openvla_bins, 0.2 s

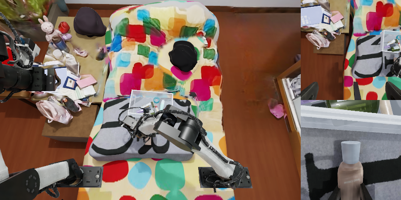R -11 170 950, 14 15 98, 99 -2 -14, 25. L -352 -61 556, 0 -3 100, 100 0 0, 94. Camera 964, 1 -45 -89

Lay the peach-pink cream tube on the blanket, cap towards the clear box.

128 127 128 128 128 127 60 128 128 128 128 128 128 255
